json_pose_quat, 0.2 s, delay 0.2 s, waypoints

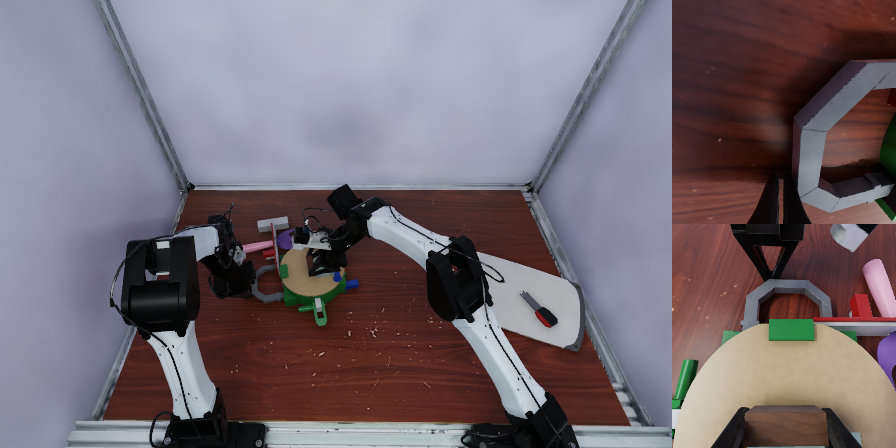R 394 131 74, -15 70 -70, 98 20 0, 46. L 342 296 15, 3 -24 -97, 19 -95 25, 5. Camera -155 47 862, 66 2 -75, 1 -100 -2
{"right": {"position": [0.394, 0.131, 0.074], "rotation": [0.299, -0.582, -0.716, -0.243], "gripper": 0.046}, "left": {"position": [0.342, 0.296, 0.015], "rotation": [0.124, 0.987, 0.098, 0.005], "gripper": 0.005}}

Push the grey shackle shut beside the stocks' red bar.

{"right": {"rotation": [0.300, -0.582, -0.716, -0.243], "gripper": 0.000}, "left": {"position": [0.339, 0.315, 0.021], "rotation": [0.169, 0.980, 0.103, 0.008], "gripper": 0.004}}
